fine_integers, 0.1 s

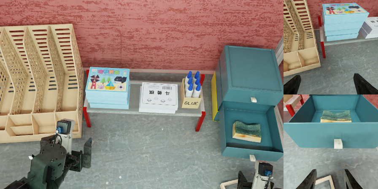R 266 -362 93, 89 -5 -46, -6 -100 -1, 46. L 325 173 199, 88 -14 -45, -16 -99 -1, 93. Camera -22 -14 925, 58 -1 -82, 2 -100 2
26632,-36181,9295,26621,-882,16265,4580,32512,17302,19870,25988,-2202,16035,9258

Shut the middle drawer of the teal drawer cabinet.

28255,-37283,13303,24736,-1241,18289,4534,32424,17198,20098,25863,-2254,16142,9376
